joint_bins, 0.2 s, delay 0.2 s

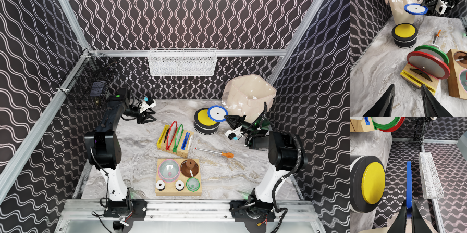R joints -9 109 45 69 -66 -87, 427 -222 179, 56 83 3, -5 -1 100, 7. L joints 3 110 100 -64 54 70, 412 184 209, 19 -79 -58, -97 -23 0, 44. Camera -130 56 870, 63 1 -77, 1 -100 -1

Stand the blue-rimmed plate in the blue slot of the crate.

136 104 119 115 135 128 0 128 128 128 128 128 128 125
